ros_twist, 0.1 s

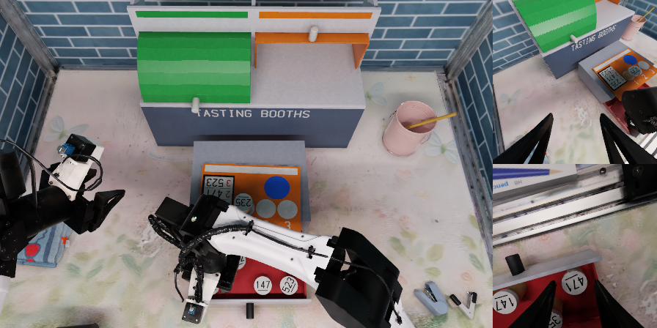R 134 77 63, -32 9 -94, 25 97 1, 54. L 268 250 259, 63 -44 -64, -57 -82 0, 66. Camera 2 -4 867, 45 1 -89, 1 -100 -1

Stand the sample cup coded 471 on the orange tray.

right_twist: {linear: {x: -0.001, y: -0.001, z: -0.030}, angular: {x: 0.00, y: 0.00, z: 0.00}}
right_gripper: {position: 0.053}
left_twist: {linear: {x: 0.000, y: 0.000, z: 0.000}, angular: {x: 0.00, y: 0.00, z: 0.00}}
left_gripper: {position: 0.066}
